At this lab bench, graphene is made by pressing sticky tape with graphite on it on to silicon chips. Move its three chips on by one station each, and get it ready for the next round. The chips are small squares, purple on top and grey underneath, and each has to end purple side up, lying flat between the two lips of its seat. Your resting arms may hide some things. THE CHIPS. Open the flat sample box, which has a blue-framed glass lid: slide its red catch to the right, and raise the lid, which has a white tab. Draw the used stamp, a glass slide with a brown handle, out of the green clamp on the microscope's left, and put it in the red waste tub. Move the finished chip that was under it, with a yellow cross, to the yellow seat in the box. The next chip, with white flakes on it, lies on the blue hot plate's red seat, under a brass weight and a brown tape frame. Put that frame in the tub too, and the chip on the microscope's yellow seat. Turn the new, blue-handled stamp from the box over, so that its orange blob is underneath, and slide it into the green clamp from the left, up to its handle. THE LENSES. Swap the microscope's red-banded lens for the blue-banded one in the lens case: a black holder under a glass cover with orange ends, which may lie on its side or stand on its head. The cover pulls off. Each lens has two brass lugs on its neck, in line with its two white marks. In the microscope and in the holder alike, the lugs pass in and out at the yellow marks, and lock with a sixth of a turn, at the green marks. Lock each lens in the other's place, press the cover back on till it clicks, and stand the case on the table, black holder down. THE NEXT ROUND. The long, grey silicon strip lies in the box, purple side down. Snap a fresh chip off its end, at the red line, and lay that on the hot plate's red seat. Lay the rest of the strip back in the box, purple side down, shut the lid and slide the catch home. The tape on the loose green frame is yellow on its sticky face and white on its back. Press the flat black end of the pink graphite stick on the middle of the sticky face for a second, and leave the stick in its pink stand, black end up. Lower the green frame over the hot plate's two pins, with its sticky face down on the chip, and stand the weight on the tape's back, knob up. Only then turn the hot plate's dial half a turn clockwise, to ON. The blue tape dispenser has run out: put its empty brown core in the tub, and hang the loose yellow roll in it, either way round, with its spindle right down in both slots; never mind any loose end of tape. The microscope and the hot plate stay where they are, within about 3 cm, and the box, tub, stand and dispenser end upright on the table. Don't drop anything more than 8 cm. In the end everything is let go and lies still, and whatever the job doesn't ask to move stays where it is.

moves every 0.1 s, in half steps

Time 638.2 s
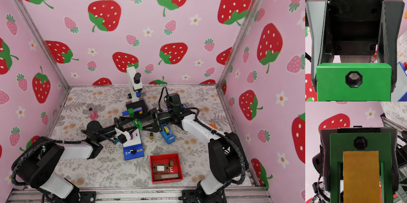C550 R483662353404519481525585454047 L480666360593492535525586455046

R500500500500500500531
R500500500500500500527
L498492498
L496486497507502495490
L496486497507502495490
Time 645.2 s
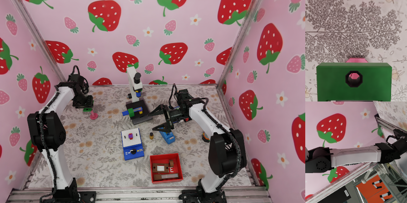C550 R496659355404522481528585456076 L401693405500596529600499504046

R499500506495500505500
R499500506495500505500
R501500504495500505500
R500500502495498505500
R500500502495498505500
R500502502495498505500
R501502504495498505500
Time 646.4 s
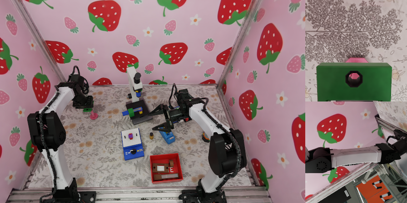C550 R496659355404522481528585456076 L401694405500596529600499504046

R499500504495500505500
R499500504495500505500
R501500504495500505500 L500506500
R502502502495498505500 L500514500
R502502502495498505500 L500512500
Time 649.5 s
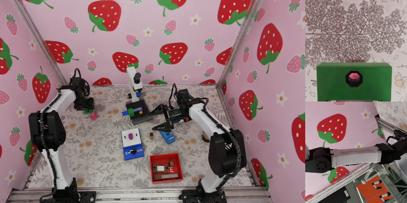C550 R496659355404522481528586456076 L401699405500595530600499504046

R500500502495498505500 L501506496
R499500504495500505500 L501506496
R499500504495500505500 L500508490
R501500504495500505500 L501512486494500501490
R502502502495498505500 L502516480490500500490
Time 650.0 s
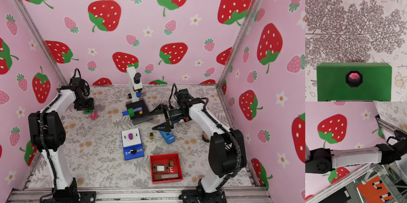C550 R496659355404522482528586456076 L401699405500595531600499504046

R502502502495498505500 L501520476486500499490
R500502500495498505500 L501520476486500499490
R500500502495498505500 L501522474484500499490
R500500502495498505500 L502526470482500499490
R501500504495500505500 L502526470482500499490
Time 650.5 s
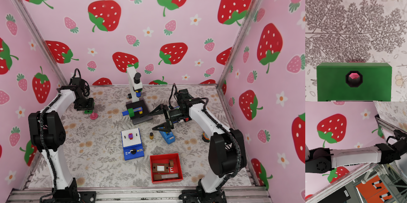C550 R496659355404522481528586456076 L401699405500595530600499504046

R501500504495500505500 L501526472484500499490
R499500504495500505500 L501524472484500499490
R500500502495498505500 L501526474484500499490
R500502502495498505500 L501526474484500499490
R502502502493498505500 L501524474484500499490
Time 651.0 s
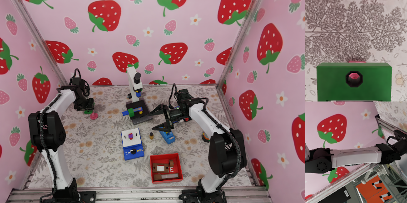C550 R496659355404522482528586457076 L401699405500595530600499504046

R500500502493498505500 L501524474484500499490
R500500502495500505500 L501526474484500499490
R499500504495500505500 L501524474484500499490
R501500504495500505500 L503524474484500499490
R502502502495498505500 L503526474484500499490
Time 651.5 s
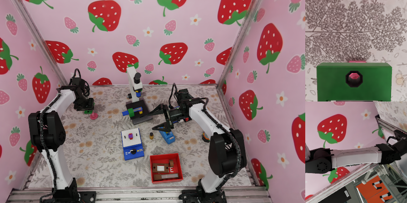C550 R496659355404522482528586456076 L401699405500595530600499504046

R502502502495498505500 L501524474484500499490
R500502502495498505500 L501524474484500499490
R500500502495498505500 L501526474484500499490
R499500504495500505500 L503526474484500499490
R501500504495500505500 L501524474484500499490
R501500504495500505500 L501524474484500499490
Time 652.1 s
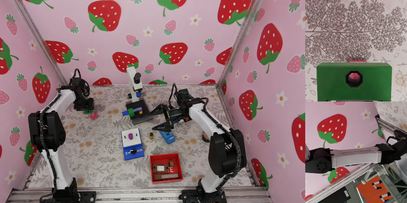C550 R496659355404522482528586457076 L401699405500595530600499504046

R500502502493498505500 L503524474484500499490
R500502502493498505500 L503524474484500499490
R500500502493498505500 L503524474484500499490
R502500502495500505500 L501526474484500499490
R501500504495500505500 L503524474484500499490
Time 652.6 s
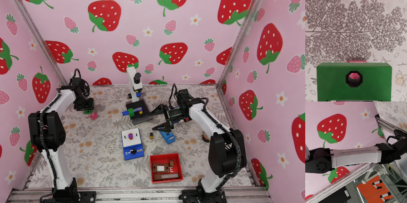C550 R496659355404522481528585456076 L401699405500595530600499504046

R499500504495498505500 L503524474484500499490
R500500502495498505500 L503524474484500499490
R500500502495498505500 L503524474484500499490
R501500504495500505500 L503524474484500499490
R501500504495500505500 L501526474484500499490
R499500504495498505500 L501516484490500500490
R500500502495498505500 L501506494496500499490
R500500502495498505500 L502494502500500500490
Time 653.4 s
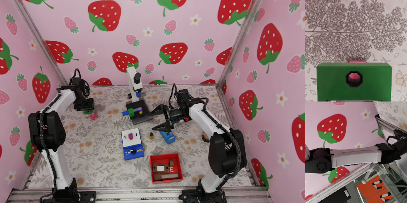C550 R496659355404522481528585456076 L401699405500595530600499504046

R501500504495500505500 L500484508504500501490
R499500504495500505500 L501458506
R499500504495498505500 L501434506
R500500502495498505500 L500408508
R502500502495498505500 L500394508506502501490
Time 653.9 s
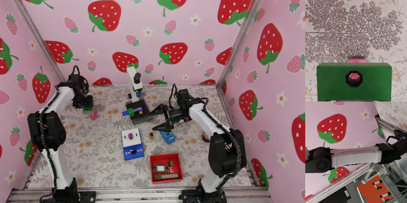C550 R496659355404522481528585456076 L401692405499595530600499504046

R501500504495500505500 L502420500
R499500504495500505500 L503454494
R499500504495498505500 L504482491
R500500502495498505500 L503484496
R502500502495498505500 L501480504
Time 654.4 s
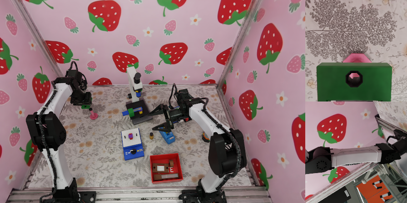C550 R496659355404522481528585456076 L401686404500596528600499504046

R501500504495500505500 L502478509
R501500504495500505500 L502478509506502501490
R499500504495498505500 L502478509506502499490
R499500504495498505500 L502476511508502500490
R499500504495498505500 L502476509508502502490
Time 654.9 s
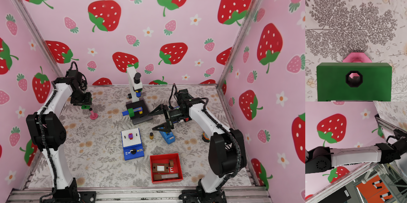C550 R496659355404522481528585456076 L401687404500596528600499504046

R499500504495500505500 L500476510508500502490
R499500504495500505500 L500476510508500502490
R501500504495500505500 L502476511508502502490
R502500502495498505500 L502476511508502500490
R502502502495498505500 L502476509508502500490
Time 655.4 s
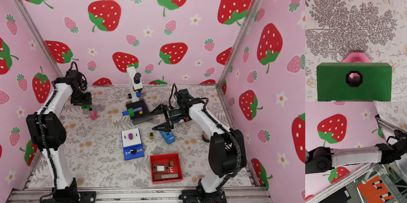C550 R496659355404522481528585456076 L401687404500596528600499504046

R500500502495498505500 L502476509508502500490
R499500504495498505500 L500476510508500502490
R499500504495500505500 L500476510508500502490
R499500504495500505500 L500476510508500502490
R499500504495500505500 L502476511508502500490
R502500502495498505500 L502476509506502499490
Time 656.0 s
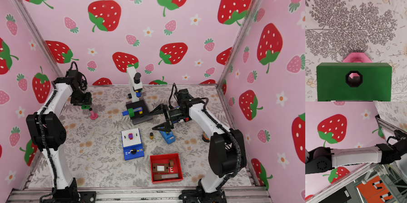C550 R496659355404522482528585456076 L401687404500596528600499504046

R502502502495498505500 L502476509506502499490
R502502502495498505500 L500476510508500502490
R499500504495498505500 L500476510508500502490
R499500504495498505500 L500476510506502501490
R508508502505494497500 L527480495506516499490
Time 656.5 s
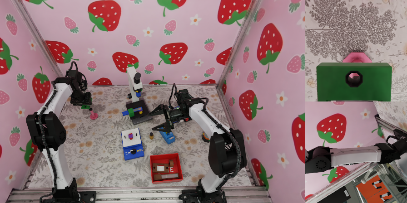C550 R496659355404522481528586457076 L401687404500596528600499504046

R518514501515490487500 L555482480506530499490
R518516501515490487500 L554484476506532501490
R527526497518490479492 L571470469510542500490
R534534494521488474492 L577452472519546497490
R529530497517490477500 L559448481521538498490
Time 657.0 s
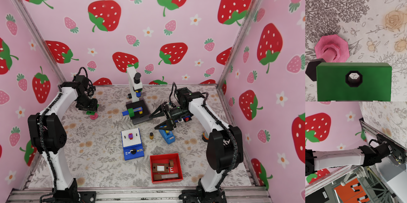C550 R498660355408532479537588470069 L409692397503598522599499488046

R531532500519488473500 L565452480519540497490
R535536499522488470500 L569460479517544497490
R530532502517490477500 L559466481515538497490
R531532500519488475493 L566466474515542497490
R533532496522486472492 L571462471515546495490
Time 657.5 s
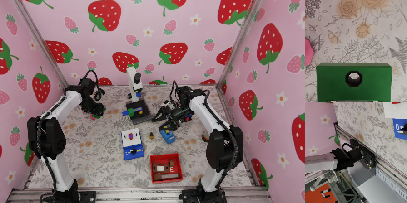C550 R503664354416550479553584489063 L421692390510597521593499464046

R527524499519490475500 L559460477515538495490
R529524497521488474500 L568460474515542495490
R533522496526486472500 L571466469515546495490
R529512495523488478500 L558468472513538494490
R531510496527488477493 L567466470514542492490
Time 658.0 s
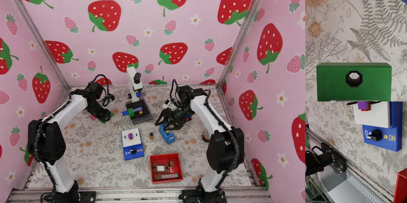C550 R507669354426565482565576504059 L432693383515597518582498443046

R533512496530486473493 L571466469514544492490
R527512497525488478500 L560466475513536494490
R527516497525486474495 L569466468512542492490
R529522495528486473495 L572468463512546492490
R525522497523488476500 L557468470512538492490
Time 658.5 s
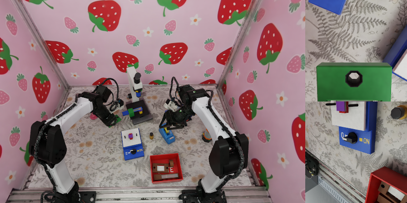C550 R512670353438577489575563520050 L443693377519597514567498426046

R529524495525488474500 L566470464512542492490
R533526500528486471500 L572470463512544492490
R527524499523488476500 L559468469512536492490
R528524501525486474500 L568470464510540490490
R530526502528486473500 L571470461510544490490
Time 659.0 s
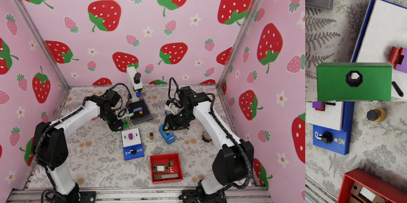C550 R517673353450587499581547535050 L454694370522597510548498413046

R526524501523488476500 L559470469510536490490
R526520503523488478500 L561470467508538489490
R525520507523490478500 L555472470508534489490
R524522505521490477500 L553474469506534491490
R520518504518490481500 L548474473506530491490
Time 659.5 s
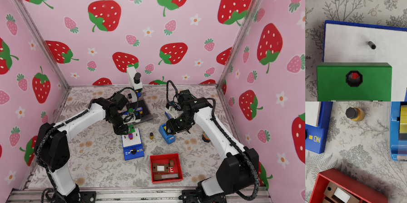C550 R521676352461592508583531546050 L463694364525597506530498405046

R523518506520490479500 L536474482506522491490
R526520505523488478500 L522474492504514491490
R526520505523488476500 L515474497503508493490
R519514506518492481500 L515476497503508493490
R519514510518492483500 L515476497503506493490
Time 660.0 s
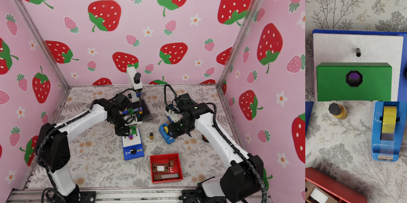C550 R524678352471594517583516554050 L465694363526597505526498403046

R519516508518492483500 L515476497503506493490
R519518506518492481500 L515474497503506493490
R519516506520492481500 L515476499503506493490
R517510509515494485500 L515476497503506493490
R512508510510496490500 L515474497503506493490
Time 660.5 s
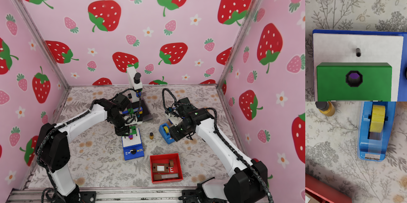C550 R527680351477594525581504558050 L465694363526597505526498403046

R506506511505498493500 L515474497503506493490
R503508507 L515474499503506493490
R503508505 L515476497503506493490
R504508503 L515474499503506493490
R504508503 L515476497503506493490
R504508503 L515476497503506493490
R502508502 L515476497503506493490
R502508502 L515476499503506493490
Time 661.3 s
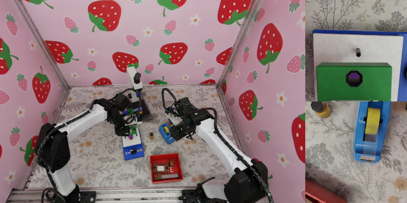C550 R527680352479594527581502559050 L465694363526596505525498403046

R502508502 L515476497503506493490
R502508502 L513476498503506493490
R502508502 L513476498503506493490
R502506500 L513476498503506493490
R500506500 L513476498503504493490
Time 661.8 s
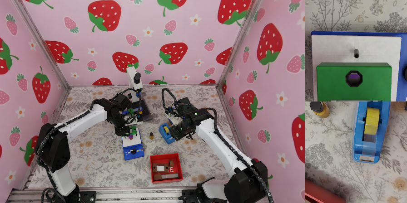C550 R527680352479594527581501559050 L465694362526596505525498403046

R502506500 L512476500503504493490
R500506502 L512476500503504493490
R500506502 L510476500503504494490
R500506502 L510476500505504495490
R500506500 L510476500505504495490
R500506500 L510476500505504493490
R500506500 L510476500505504493490
R500506500 L510476500505504495490
R502506500 L510476500505504495490
R502504500 L510476500505504495490
L510476500505504495490
L510476500505504495490
L510476502503504494490
L506480501503502494490
L504486501
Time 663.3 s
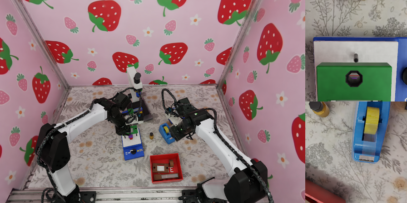C550 R527680352479594527581501559050 L467693363528596505523499403046

L500490498
L500490498
L498508498
L498520498
L498528500
L498530500
L500526502502500498490
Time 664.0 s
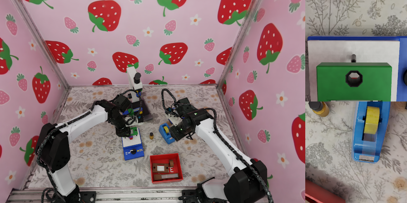C550 R527680352480594527581501559050 L466696362528596505523498403046

L499526504
L500526502
L498526502
L498528502
L498526502
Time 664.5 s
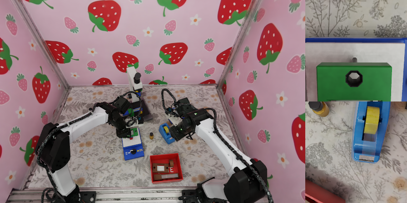C550 R527680352480594527581501559050 L466699362528596506523499403046

L498522502
L498518502
L496518499
L496518499
L494518497
